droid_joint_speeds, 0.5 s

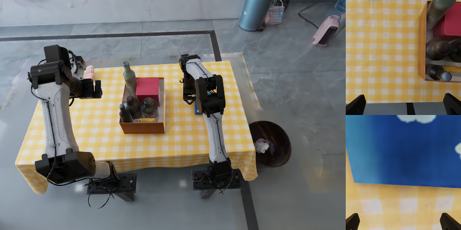R joints 12 135 115 -71 3 106, 445 -147 41, -1 -6 -100, -100 9 1, 95. L joints 13 76 97 -84 6 10, 272 276 309, 45 1 -89, 2 -100 0, 95. Camera -198 -39 893, 52 -1 -85, -4 -100 -1

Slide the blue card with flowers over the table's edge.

[0.00, 0.01, 0.01, -0.01, 0.00, 0.01, 0.00, 0.00, 0.00, 0.00, 0.00, 0.00, 0.00, 0.00]
